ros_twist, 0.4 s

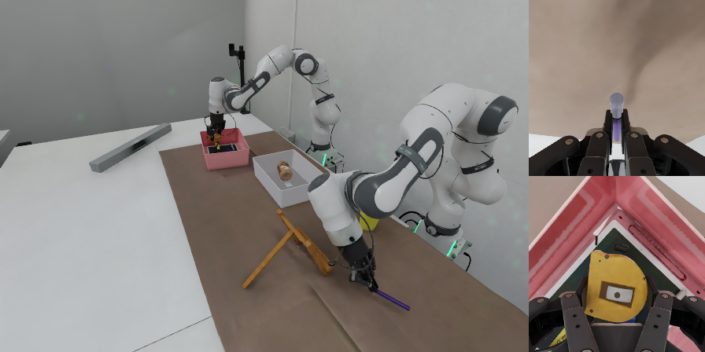R 616 -608 88, 10 -14 -99, -85 -53 0, 60. L 523 536 73, -30 48 -82, -88 -48 4, 11. Camera 1005 826 727, -38 -76 -53, -90 44 0

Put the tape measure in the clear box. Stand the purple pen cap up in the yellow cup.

right_twist: {linear: {x: -0.035, y: 0.137, z: 0.126}, angular: {x: 0.00, y: 0.00, z: 0.35}}
right_gripper: {position: 0.019}
left_twist: {linear: {x: -0.088, y: -0.106, z: 0.106}, angular: {x: -0.62, y: -0.07, z: -0.21}}
left_gripper: {position: 0.000}
